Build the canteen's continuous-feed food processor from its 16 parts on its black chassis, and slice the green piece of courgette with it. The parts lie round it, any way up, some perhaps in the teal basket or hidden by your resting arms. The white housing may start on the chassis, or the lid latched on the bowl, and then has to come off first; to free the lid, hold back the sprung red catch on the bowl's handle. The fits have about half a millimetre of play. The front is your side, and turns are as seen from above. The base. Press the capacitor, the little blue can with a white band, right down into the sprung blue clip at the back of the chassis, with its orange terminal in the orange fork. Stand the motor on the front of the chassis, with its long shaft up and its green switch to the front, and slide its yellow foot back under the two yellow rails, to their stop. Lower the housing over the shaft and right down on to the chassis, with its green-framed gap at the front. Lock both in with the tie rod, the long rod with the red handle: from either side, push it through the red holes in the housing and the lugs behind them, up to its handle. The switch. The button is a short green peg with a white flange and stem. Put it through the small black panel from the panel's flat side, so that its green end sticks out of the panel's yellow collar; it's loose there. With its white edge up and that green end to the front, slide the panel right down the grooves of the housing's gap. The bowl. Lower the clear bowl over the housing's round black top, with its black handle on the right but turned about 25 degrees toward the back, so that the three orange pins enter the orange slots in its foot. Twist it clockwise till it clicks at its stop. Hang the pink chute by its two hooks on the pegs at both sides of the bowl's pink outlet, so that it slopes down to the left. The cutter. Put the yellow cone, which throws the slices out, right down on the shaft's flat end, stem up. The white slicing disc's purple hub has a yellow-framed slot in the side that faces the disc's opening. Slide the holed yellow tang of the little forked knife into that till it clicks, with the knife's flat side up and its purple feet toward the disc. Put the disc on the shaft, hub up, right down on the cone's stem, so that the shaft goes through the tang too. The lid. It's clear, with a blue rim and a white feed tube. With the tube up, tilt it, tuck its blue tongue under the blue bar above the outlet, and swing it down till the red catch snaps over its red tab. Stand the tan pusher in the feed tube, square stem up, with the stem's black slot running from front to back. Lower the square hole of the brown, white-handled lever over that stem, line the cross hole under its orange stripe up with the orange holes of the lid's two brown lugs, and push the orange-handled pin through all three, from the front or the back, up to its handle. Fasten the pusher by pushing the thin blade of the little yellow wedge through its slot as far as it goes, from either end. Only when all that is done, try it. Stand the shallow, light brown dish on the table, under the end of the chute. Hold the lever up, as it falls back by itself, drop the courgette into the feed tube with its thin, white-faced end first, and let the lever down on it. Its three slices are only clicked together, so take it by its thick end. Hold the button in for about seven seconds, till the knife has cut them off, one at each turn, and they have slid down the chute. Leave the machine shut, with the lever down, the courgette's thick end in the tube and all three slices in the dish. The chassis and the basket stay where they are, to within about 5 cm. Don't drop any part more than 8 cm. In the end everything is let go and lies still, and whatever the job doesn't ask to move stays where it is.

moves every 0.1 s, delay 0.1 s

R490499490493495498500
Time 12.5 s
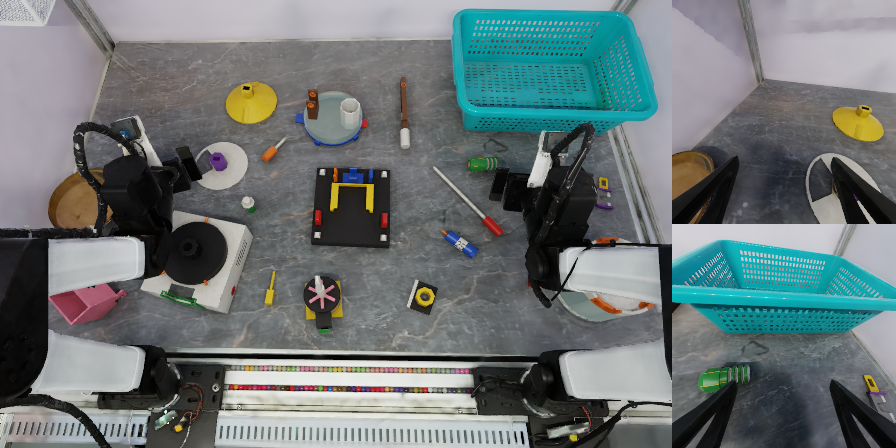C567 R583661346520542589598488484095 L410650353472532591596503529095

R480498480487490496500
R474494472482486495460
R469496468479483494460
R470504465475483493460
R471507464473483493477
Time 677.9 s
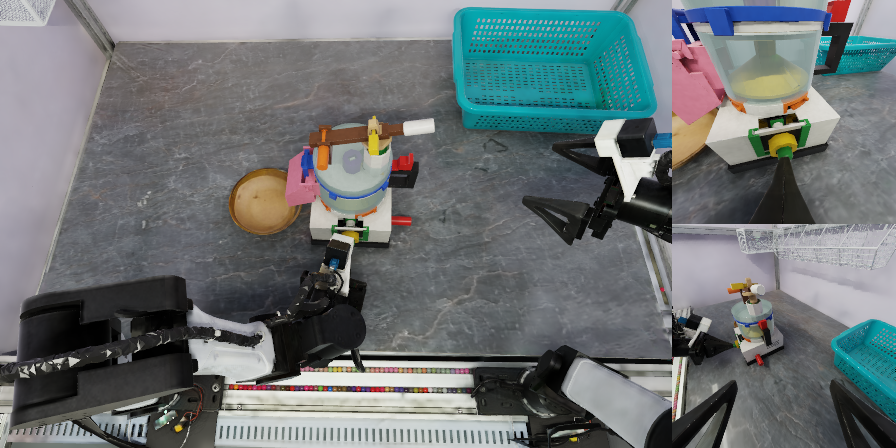C567 R564620321420530552555501583095 L498659308527530591596500472000

L505501498
L505501498
L505501498
L505501498
L505501498
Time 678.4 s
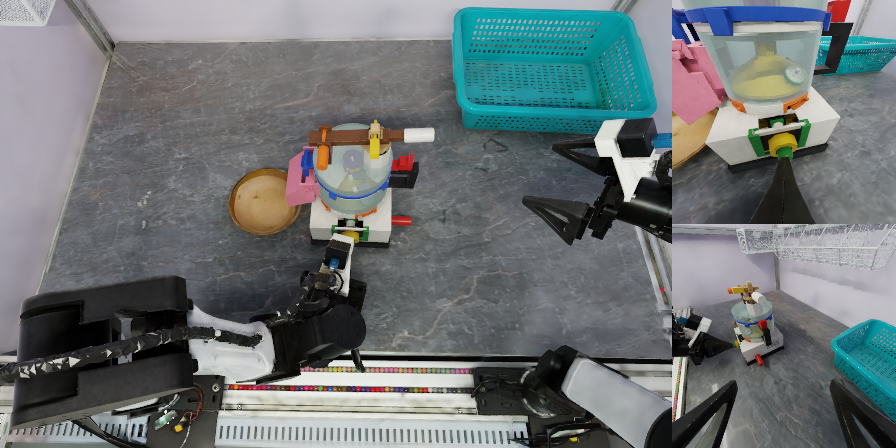C567 R564620321420530552555501583095 L498659308527530591596500472000

L505501498
L505501498
L505501498
L505501498
L505501498
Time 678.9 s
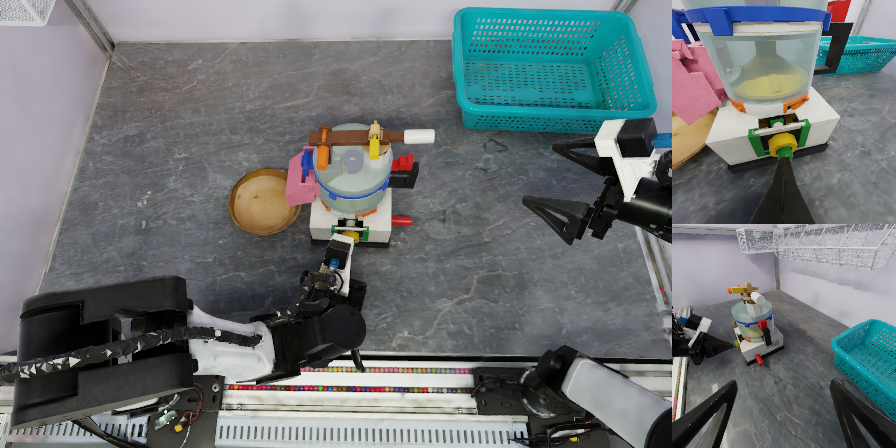C567 R564620321420530552555501583095 L498659308527530592596500472000

L505501498
L505501498
L505501498
L505501498
L505501498
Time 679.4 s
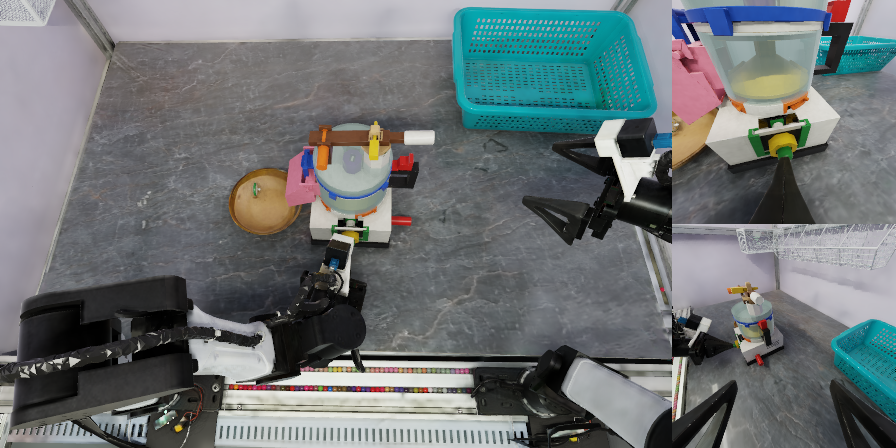C567 R564620321420530552555501583095 L498659308527530592596500472000

L505501498
L505501499
L504501499
L504501499
L504501498
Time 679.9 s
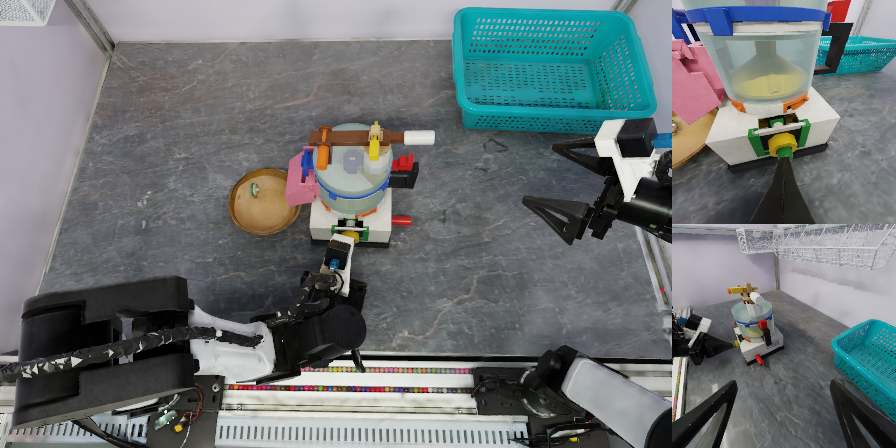C567 R564620321420530552555501583095 L498659308527530592596500472000

L504501498
L504501499
L504501499
L504501498
L504501498
